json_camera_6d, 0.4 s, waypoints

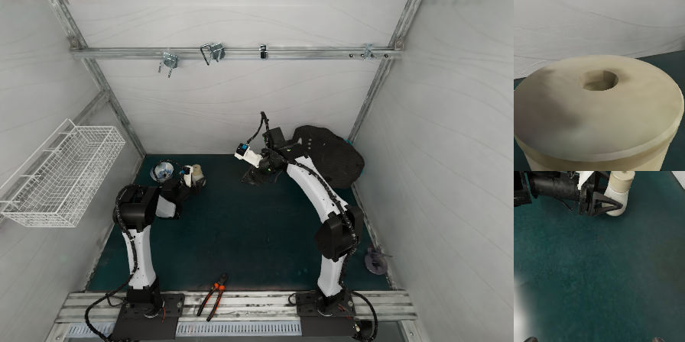R -34 12 799, -66 27 70, 35 -71 61, 67. L -290 31 1048, 39 -56 73, 92 27 -28, 56. Camera 883, 0 -65 -76
{"right": {"position": [-0.034, 0.012, 0.799], "rotation": [-0.662, -0.653, -0.369, 0.355, -0.706, 0.613], "gripper": 0.067}, "left": {"position": [-0.290, 0.031, 1.048], "rotation": [0.039, -0.785, -0.619, 0.921, 0.268, -0.283], "gripper": 0.056}}

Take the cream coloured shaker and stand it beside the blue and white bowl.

{"right": {"position": [-0.034, 0.011, 0.799], "rotation": [-0.661, -0.652, -0.371, 0.355, -0.707, 0.612], "gripper": 0.068}, "left": {"position": [-0.330, -0.007, 1.074], "rotation": [0.000, -0.733, -0.681, 0.988, 0.106, -0.115], "gripper": 0.016}}
